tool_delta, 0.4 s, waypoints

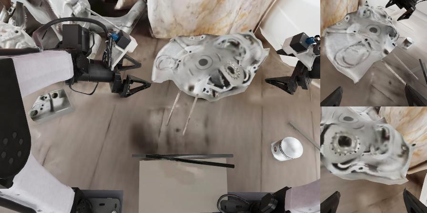R 334 493 325, -63 62 46, 47 -17 87, 92. L -53 500 301, 90 41 16, 31 -33 -89, 91. Camera 684, 0 93 37, 100 0 0

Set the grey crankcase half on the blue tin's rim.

R477502491499489505500 L502475487511496503500
